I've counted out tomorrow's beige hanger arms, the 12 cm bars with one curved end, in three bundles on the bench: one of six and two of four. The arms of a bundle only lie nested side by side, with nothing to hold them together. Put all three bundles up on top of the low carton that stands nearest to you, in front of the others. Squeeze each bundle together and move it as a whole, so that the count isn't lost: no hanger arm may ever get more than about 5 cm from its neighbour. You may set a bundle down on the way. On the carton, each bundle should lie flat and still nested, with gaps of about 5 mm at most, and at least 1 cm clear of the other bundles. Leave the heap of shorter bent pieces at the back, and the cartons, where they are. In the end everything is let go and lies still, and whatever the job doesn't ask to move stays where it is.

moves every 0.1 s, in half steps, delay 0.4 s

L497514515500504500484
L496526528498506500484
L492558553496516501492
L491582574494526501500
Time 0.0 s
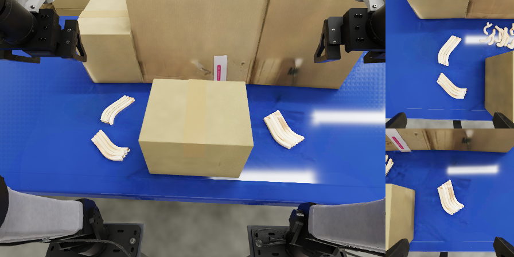C554 R577565333500586550600501498092 L439562339510586550599494491092

L490612587492542502500
L488626595494552501500
L489638589497560503500
L493644582499566504500
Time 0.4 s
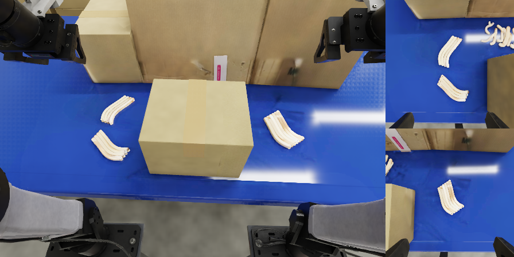C554 R577565333500586550600501498092 L438572346512589544599494485077

L498640566501564504500
L498634558503562503500
L499616546505550503500
L498602535505542503500
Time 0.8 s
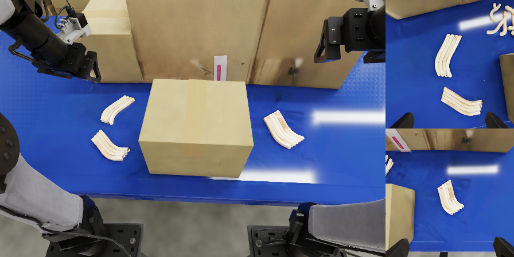C554 R577565333500586550600501498092 L436593357520592533593493464077

L500574525504530501500
L502556518504522499500
L505534511503514497500
L507520502501510496500
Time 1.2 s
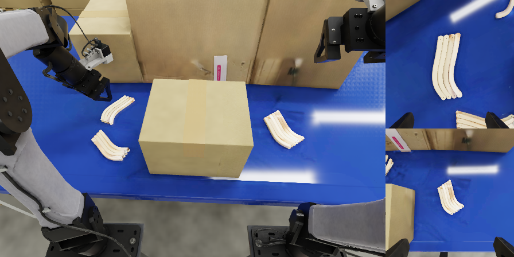C554 R577565333500586550600501498092 L435614363525593525581494442077

L507514496499506494500
L509514494496504493500
L508514492494504493500
L508514490494504493500
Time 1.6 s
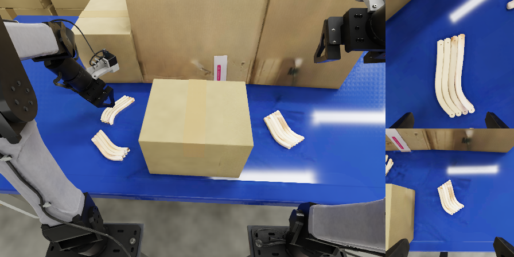C554 R577565333500586550600501498092 L434620367525593527577498436077

L506512490494504493500
L504508491495502495500
L502506491
L502502493
